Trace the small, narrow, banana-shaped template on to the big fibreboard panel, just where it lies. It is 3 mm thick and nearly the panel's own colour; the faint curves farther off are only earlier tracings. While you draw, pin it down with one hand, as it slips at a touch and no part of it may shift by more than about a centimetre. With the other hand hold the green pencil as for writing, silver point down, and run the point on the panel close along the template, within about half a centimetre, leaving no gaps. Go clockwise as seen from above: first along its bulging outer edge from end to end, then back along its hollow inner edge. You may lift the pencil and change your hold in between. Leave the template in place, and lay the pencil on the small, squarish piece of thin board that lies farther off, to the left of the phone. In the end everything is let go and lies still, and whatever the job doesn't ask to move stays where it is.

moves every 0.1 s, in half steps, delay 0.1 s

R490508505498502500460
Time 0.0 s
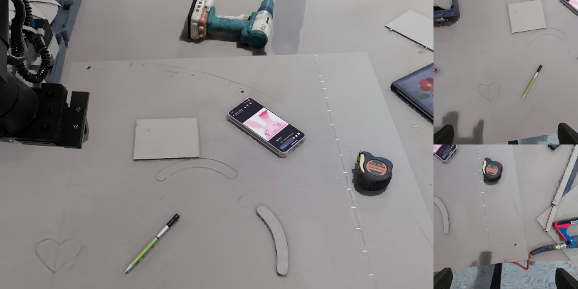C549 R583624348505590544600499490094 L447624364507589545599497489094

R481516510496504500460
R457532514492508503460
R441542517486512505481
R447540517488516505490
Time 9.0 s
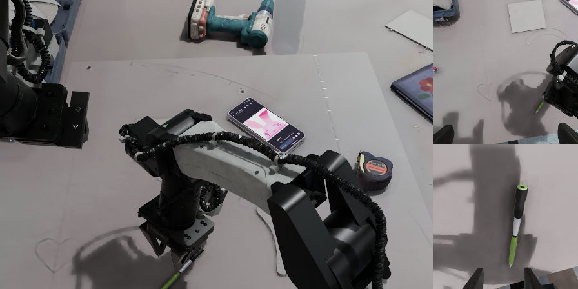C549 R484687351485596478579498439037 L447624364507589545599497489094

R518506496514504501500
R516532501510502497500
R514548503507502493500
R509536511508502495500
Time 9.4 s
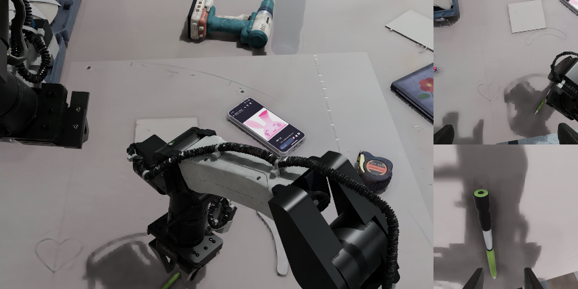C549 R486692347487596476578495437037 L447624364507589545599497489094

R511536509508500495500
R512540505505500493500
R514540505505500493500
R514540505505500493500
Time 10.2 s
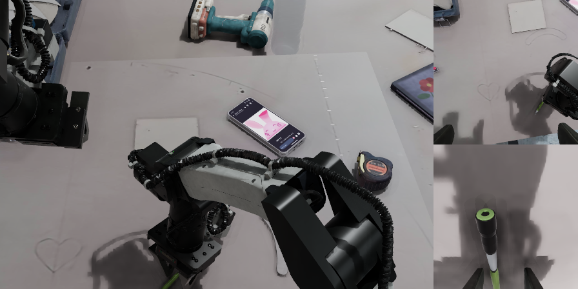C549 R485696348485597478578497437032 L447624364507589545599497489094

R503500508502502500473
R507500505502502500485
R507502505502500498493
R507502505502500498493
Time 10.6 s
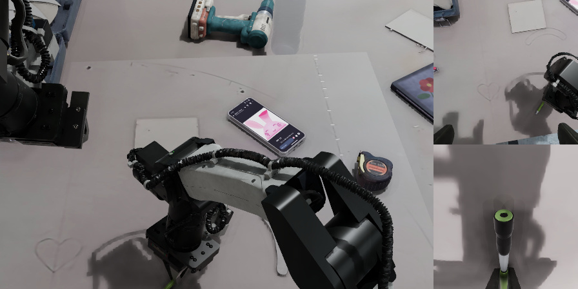C549 R485696348485597479578499437008 L447624364507589545599497489094

R507500505502502498493
R511472507508498497493
R517442507514496497493
R517438507514496497493
R515416509520494500493
R513396513528490503493
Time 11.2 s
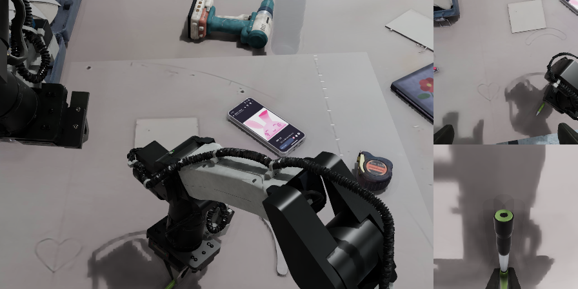C549 R485695348485597479578498437008 L447624364507589545599497489094

R527394536539488505493
R543404554547488506493
R560426567553486505493
R569448572556484503493
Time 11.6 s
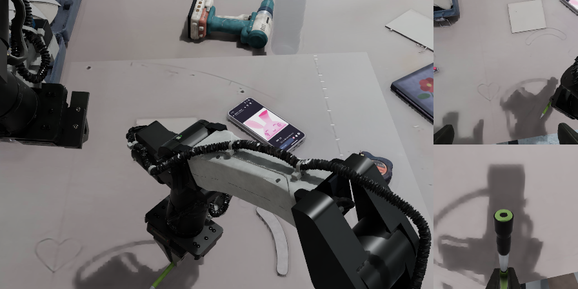C549 R486684351482598491580510441008 L447624364507589545599497489094

R568458584561482505493 L515512507498502496460
R560454591567480508493 L529524513495504490460
R554448594571478510493 L552540517489506485460
R553440596573478510493 L570552520486508479460
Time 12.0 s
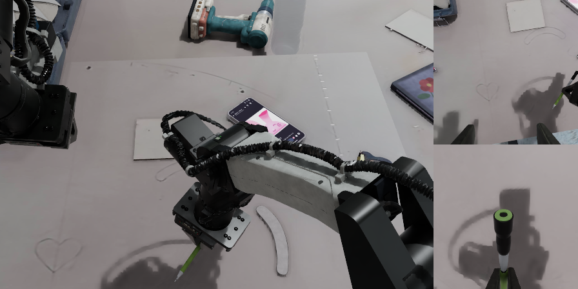C549 R497682357480598508584521450008 L449625365509589544599497488051

R533442581561484509493 L558540517490504481460
R529444578557486507493 L562538515490504477473
R530446572557486507493 L568538514490504475490
R538448565555486505493 L576542515488506473500
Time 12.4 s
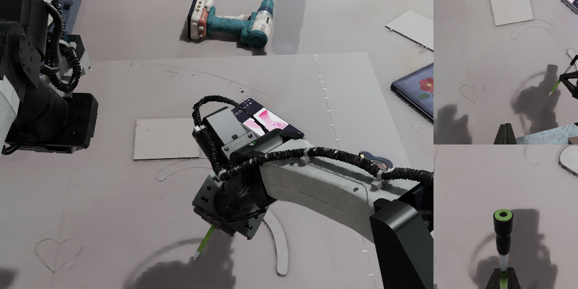C549 R502680365475593525586534462008 L457632366516591538598489484000

R540442567557486509493 L582552515484506473500
R532434569559484511493 L584550517483506471500
R526434564557484513493 L580546515484504473500
R526432564559482513493 L582546515483504471500
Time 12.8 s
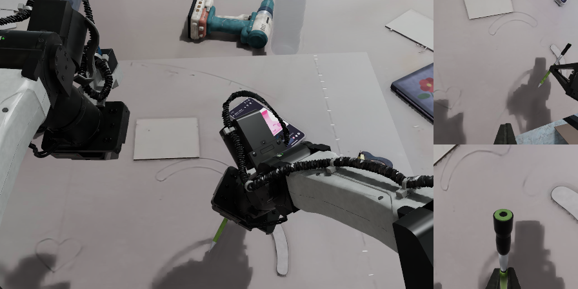C549 R508679370471588537587541473008 L467640368526592529596479481000

R528430566561482513493 L585548512483506471500
R528428562559482513493 L581546511483506471500
R528424562561482513493 L583548511483506471500
R527420560563480512493 L585548512481506470500
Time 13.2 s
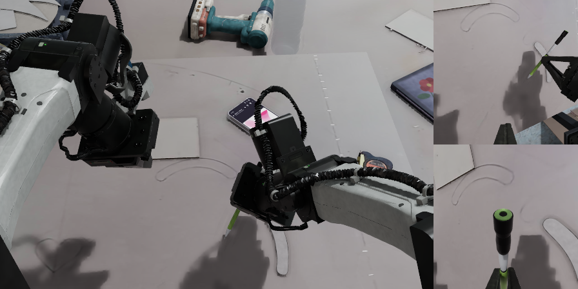C549 R514678376466580549587547485008 L478647370536591521593468480000

R525420556561482511493 L583546509483506471500
R529422556563482510493 L585546508481506472500
R529422556565480510493 L587548508481506470500
R529424550563482510493 L583542509481506472500
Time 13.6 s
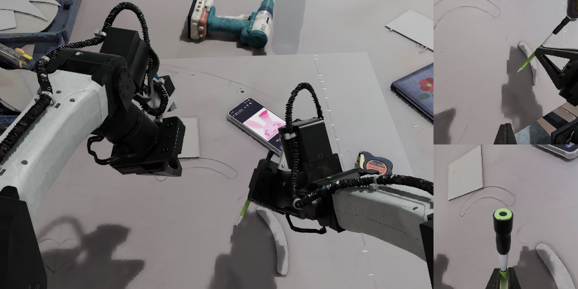C549 R519677381459571558586551498008 L489655372545588513588458480000

R531428551563482508493 L585546507479508470500
R529434550563480508493 L587546506479508470500
R528442546559480507493 L581544503481508472500
R530450544557480505493 L585538508483508469500
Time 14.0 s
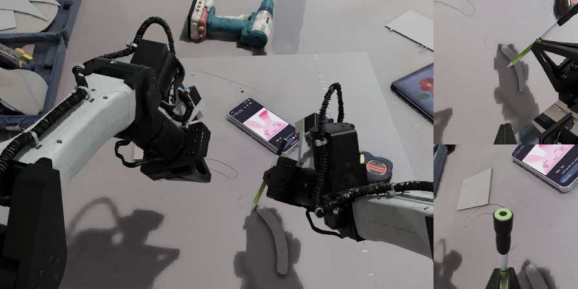C549 R525675386453558566584554512008 L500662374555584505583447480000

R528454540559480505493 L590530514485508467500
R525450534557482505493 L588522518487508469500
R520452526556482503493 L582520515485508471500
R514450523554484503493 L573512514488508473500
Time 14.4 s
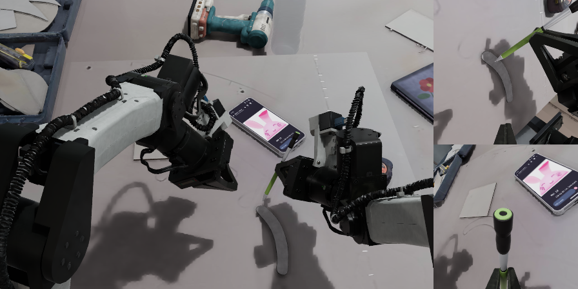C549 R530676391447547571581554525008 L510670376562578497576438482000

R512452519550486502493 L568504514490506473500
R511454515544490500493 L555498511492506477500
R509454511540492500493 L549498508492506479500
R507458507538492499493 L545496506492504481500
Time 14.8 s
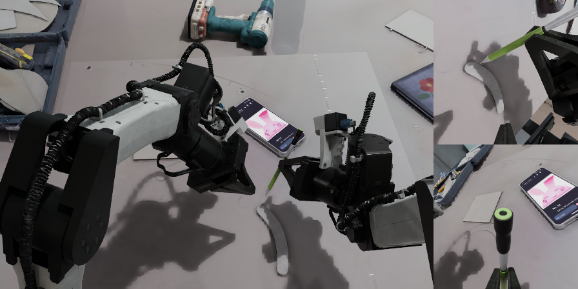C549 R531676393442538573578552535008 L517674377568573492571432483000

R507464505534494499493 L539494505495504484500
R502464504528496500493 L528492503495504488500
R498460504524496500493 L520492504497502492500
R494456505522496500493 L516492505497502494500
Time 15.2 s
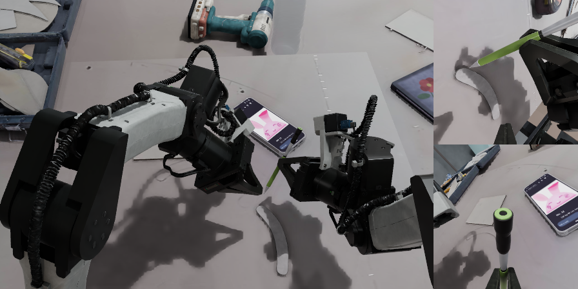C549 R531675394440533573577551539008 L520675378570571491569430483000

R489456507520496502493 L512496505498500496500
R491456509518496502493 L512498505
R491456509518496502493 L512498505
R493456509520496502493 L512498503
R495456510520498500493 L510498503
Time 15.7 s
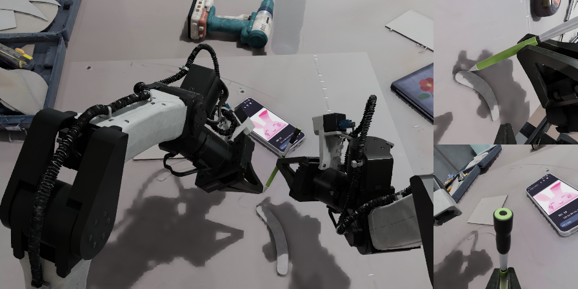C549 R530675393439533572576551540008 L520675378570571492569430483000

R497456510520498500493 L510498503
R497456510520498500493 L510498503
R497456510518498502493 L510498503
R497456510518498502493 L510498503
R497456510518500500493 L510498503
R497456510520500500493 L510498503
R499456510520500500493 L510498501
R501456512520500500493 L508496497
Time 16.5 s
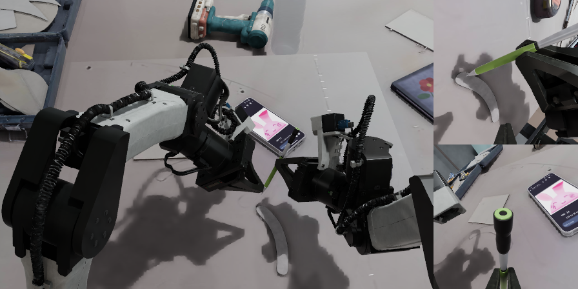C549 R530675393439533572576551541008 L521675379570571492569430483000

R501456512520500500493 L508496495
R501456512518500500493 L508496495
R501456512518500500493 L506496495
R501456512518500500493 L506496497
R501456512518500500493 L506496497
R501458512518500500493 L506496497
R501458512518500500493 L506496495
R501462510518500500493 L506496497
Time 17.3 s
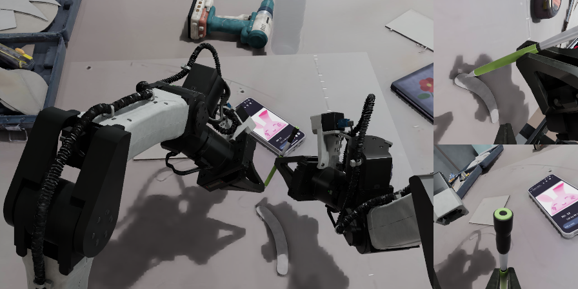C549 R529675393439533572576551541008 L521676379570571492569430484000

R501462508518500500493 L506496495
R501462508518500500493 L506496495
R501464508516500501493 L506496495
R501464508516500501493 L504496496
R501464508516500501493 L504496496
R501464508516500501493 L504496496
R501464508516500501493 L504496496
R501464508516500501493 L504496496
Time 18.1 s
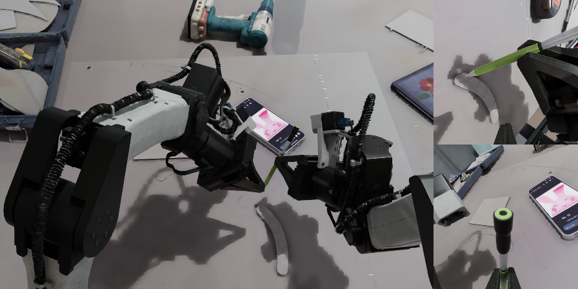C549 R529674394439532572575551541008 L521676379570571491569429484000

R501468506514500501493 L504496498
R503472506512500501493 L504498498
R502478502508500499493
R502482502506500499493
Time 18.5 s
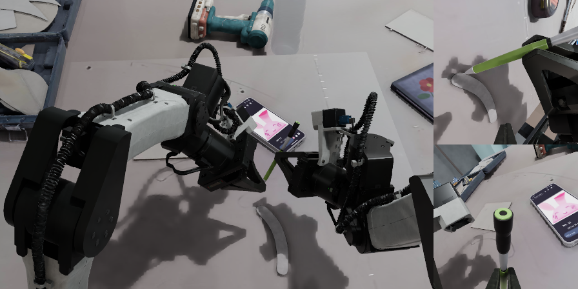C549 R529672394439529574575549543008 L521675379571570491568429484000

R502484500
R502484500
R502484500
R502484502
R502484500
R502484500
R502484500
R502484500
R502484502
R502486502
R502490500
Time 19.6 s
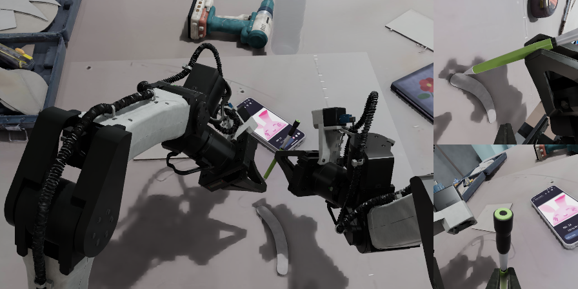C549 R529671395439528574575549544008 L522675379571570491568428484000

R502494500
R502494500
R507522493498502500493 L501522490496500502500
R513550485494502501493 L504544480492500505500
R520560482496506502493 L512564475492500505500
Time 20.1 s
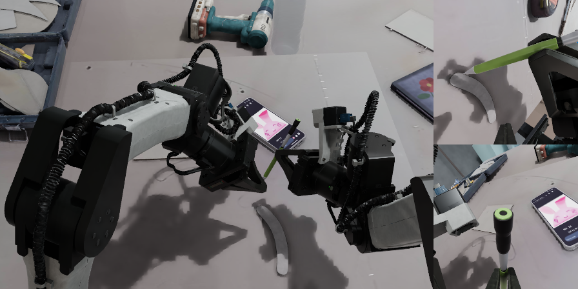C549 R529670395439527574575549545008 L522675379571570490568428484000

R524576478492506503493 L516582473490500505500
R526580480492508505493 L518588476493500507500
R525566484495508507493 L517582484496498504500
R517552484497506506493 L509560489
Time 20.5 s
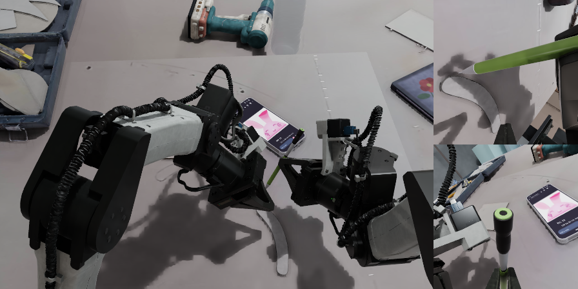C549 R531676393440525576576548544008 L526685375570570486569429486000

R513546485497506506493 L503548494
R513544485494506505493 L502544496502498504500
R507536487492504505493 L500532500
R501530488492502503493 L498526498503498506500
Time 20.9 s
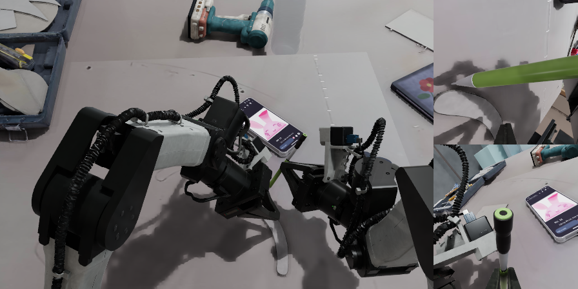C549 R532677393440520577575548546008 L528690375571569486568428486000

R499524490490500503493 L496516500503498506500
R495524490490500503493 L494510505504496504500
R495520492490500503493 L495508507504496504500
R493516493492498503493 L495506508504498504500
